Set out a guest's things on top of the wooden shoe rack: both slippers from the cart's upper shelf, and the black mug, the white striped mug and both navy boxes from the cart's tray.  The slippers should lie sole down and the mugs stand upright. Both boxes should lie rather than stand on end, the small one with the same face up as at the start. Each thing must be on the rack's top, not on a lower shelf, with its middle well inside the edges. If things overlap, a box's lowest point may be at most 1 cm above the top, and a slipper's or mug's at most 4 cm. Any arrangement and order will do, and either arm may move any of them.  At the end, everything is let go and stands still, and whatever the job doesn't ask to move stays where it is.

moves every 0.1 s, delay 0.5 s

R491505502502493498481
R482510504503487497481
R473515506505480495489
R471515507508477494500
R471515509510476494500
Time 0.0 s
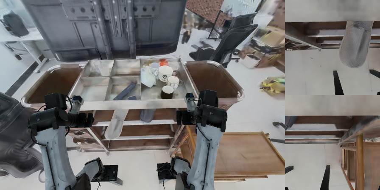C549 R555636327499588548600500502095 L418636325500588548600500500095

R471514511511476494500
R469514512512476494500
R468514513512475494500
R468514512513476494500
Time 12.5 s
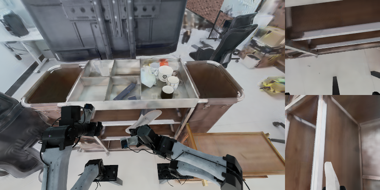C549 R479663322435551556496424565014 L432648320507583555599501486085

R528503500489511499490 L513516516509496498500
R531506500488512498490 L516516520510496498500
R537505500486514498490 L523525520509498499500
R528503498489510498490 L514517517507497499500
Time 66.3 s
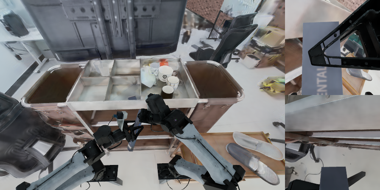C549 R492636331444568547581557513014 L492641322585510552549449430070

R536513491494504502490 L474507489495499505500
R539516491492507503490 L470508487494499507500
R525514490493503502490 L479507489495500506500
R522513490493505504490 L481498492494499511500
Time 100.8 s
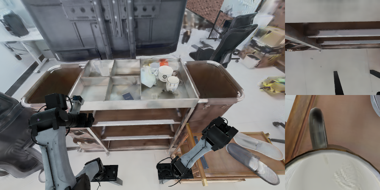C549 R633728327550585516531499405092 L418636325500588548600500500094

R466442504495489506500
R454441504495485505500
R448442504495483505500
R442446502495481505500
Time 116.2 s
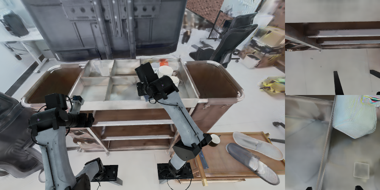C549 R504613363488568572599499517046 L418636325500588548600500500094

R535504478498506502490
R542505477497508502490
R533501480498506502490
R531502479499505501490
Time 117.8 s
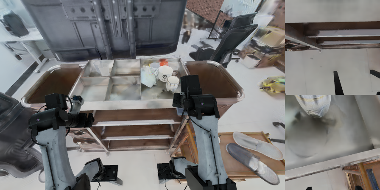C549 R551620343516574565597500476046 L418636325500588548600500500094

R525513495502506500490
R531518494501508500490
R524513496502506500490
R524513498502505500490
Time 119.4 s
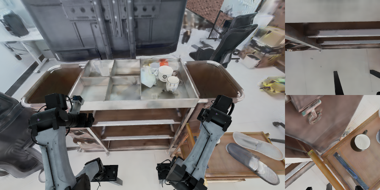C549 R591646329538581543577497437046 L418636325500588548600500500094

R527517495503503498490
R532522492503504499490
R526519493503504499490
R525518495503503498490
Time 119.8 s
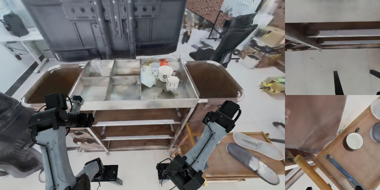C549 R600653326541582539572498430046 L418636325500588548600500500094

R527518494504503498490
R531523491503504498490
R526519491503503499490
R524519493503502498490
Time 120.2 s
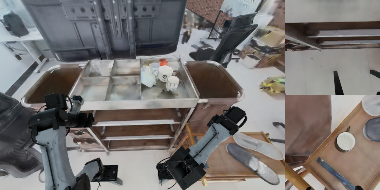C549 R609661322543583536566498425046 L418636325500588548600500500094

R525518492504503497490
R529525488503504498490
R523520491503503499490
R524520491503503498490
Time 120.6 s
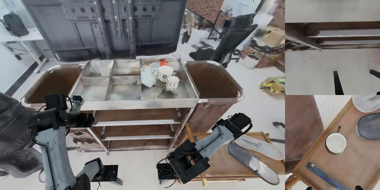C549 R617669318544584532561498421046 L418636325500588548600500500094

R524520490504503497490
R527526485504504497490
R521522488503503498490
R521521489503503497490
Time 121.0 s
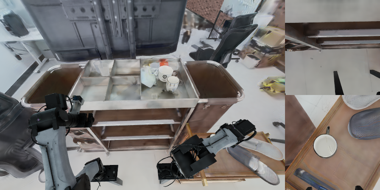C549 R625677314546584529556498417046 L418636325500588548600500500094

R523521489504503496490
R526527485504505496490
R520523487503504497490
R519522488503503496490
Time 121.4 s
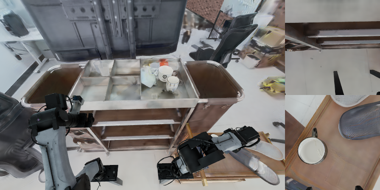C549 R632685309547584526550499414046 L418636325500588548600500500094

R521522488504503495490
R523529484504505496490
R517525487503504497490
R515526490503503496490
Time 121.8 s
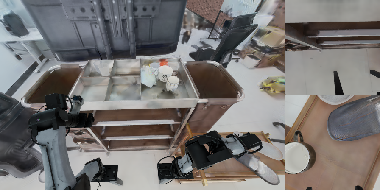C549 R638694304549584524545499410046 L418636325500588548600500500094

R515526491503502495490
R515534489503503495490
R510527491503502496490
R507527495503501496490
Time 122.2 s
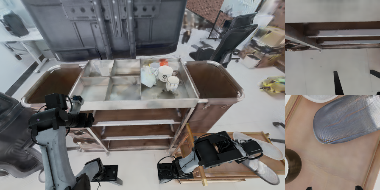C549 R643704299551583521539499408046 L418636325500588548600500500094

R507526498503501495490
R506526498503500495490
R502528498503500497490
R503522499503500497490
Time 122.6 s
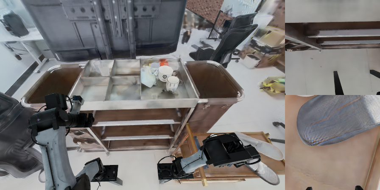C549 R646715295552583519536499407046 L418636325500588548600500500094

R505515501503500496490
R503513501503500497490
R502512501503500497490
R500511501503499498490
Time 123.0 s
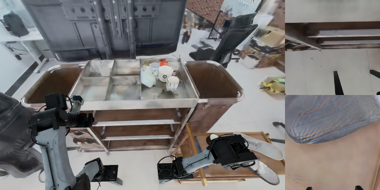C549 R647725294553582519535499406046 L418636325500588548600500500094

R499511501503499499490
R498509501
R498509501
R498509500
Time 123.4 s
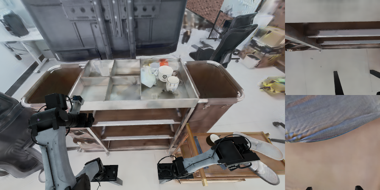C549 R648730294555581519535498406046 L418636325500588548600500500094

R498510500
R498507500
R498504501
R498501501
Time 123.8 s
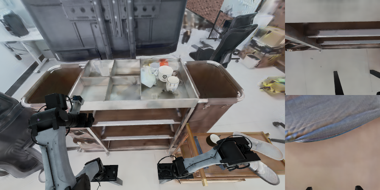C549 R648733295556581519535498406046 L418636325500588548600500500094

hold
R498501501
R497501501
R497502500
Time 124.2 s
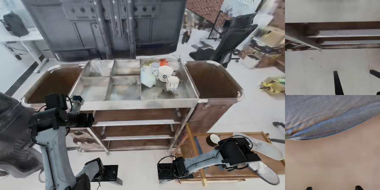C549 R648736294556581519535499406046 L418636325500588548600500500094

R497502500
R498502500
hold
hold
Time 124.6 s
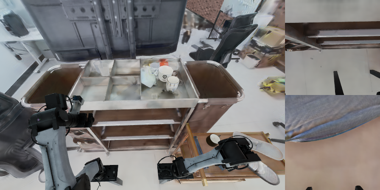C549 R649735295556580520535499406046 L418636325500588548600500500094

hold
hold
R500500500499501500526
R500500500499501500526
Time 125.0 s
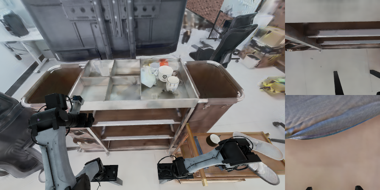C549 R648736295556580522535501406046 L418636325500588548600500500094

R500500499499501500523
hold
hold
hold
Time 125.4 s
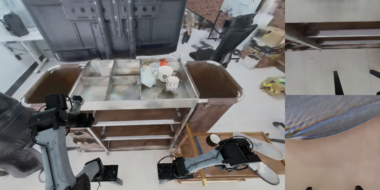C549 R648736295556580522535501407047 L418636325500588548600500500094

R494485497
R488470495
R482449493
R483433492
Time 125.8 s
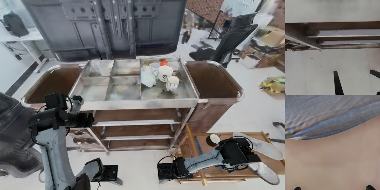C549 R648736295556580522535501406069 L418636325500588548600500500094

R487429497500498498525
R487436504500497502525
R479443518500493505514
R474443527499490506500
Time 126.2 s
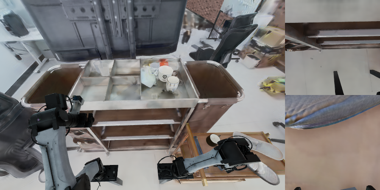C549 R643731294555581521535501406069 L418636325500588548600500500094

R466442537499486506500
R462443541499485505500
R457446538498485505500
R453448536498486505500
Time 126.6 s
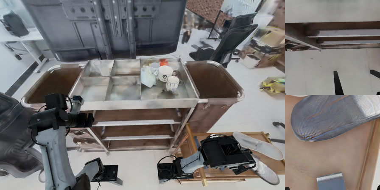C549 R642708292559578521534499406092 L418636325500588548600500500094

R451447532498486504500
R450446530498486503500
R448446527499486503500
R447446525499486503500
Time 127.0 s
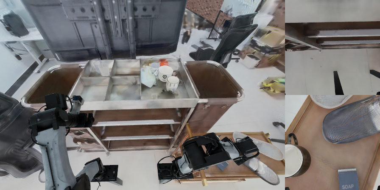C549 R634690306555578529548499412092 L418636325500588548600500500094

R446446521500485503500
R444446519500484503500
R443445517501482503500
R442444517501480503500
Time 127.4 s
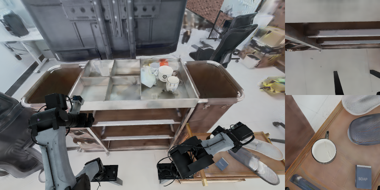C549 R620673318549579537562498422092 L418636325500588548600500500094

R442444516502478503500
R441444516502477504500
R441446516501476504500
R441448518501476504500
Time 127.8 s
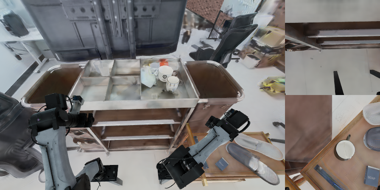C549 R607656326543578546575498433092 L418636325500588548600500500094

R441453521500477504500
R441456522500478504500
R441460525501481503500
R443464527501484503500
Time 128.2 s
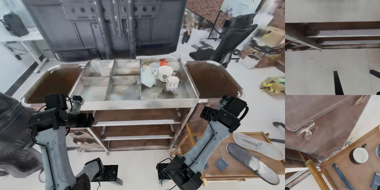C549 R592636334532575557587500451092 L418636325500588548600500500094

R451473524500489502500
R462479520500494501500
R469484517500497500500
R479488509
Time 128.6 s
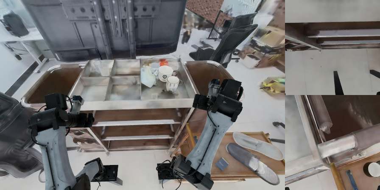C549 R575619345516573566597501475092 L418636325500588548600500500094

R480488513502500500500
R480489515502501499500
R478488520503500499500
R481490518503500499500
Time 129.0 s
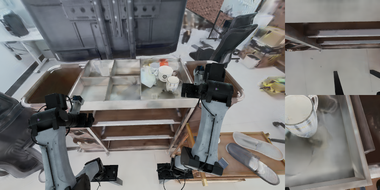C549 R560611356506573568599502490092 L418636325500588548600500500094

R489494514
R494495511503502499500
R496494510503502499500
R497493510504501499500
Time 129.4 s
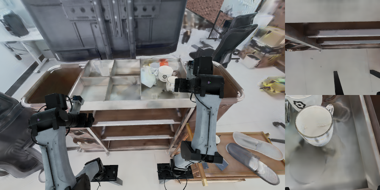C549 R551609363503572570600501494092 L418636325500588548600500500094

R497492510504500500500
R497492509504500500500
R496491508505500500500
R496491508505500499500
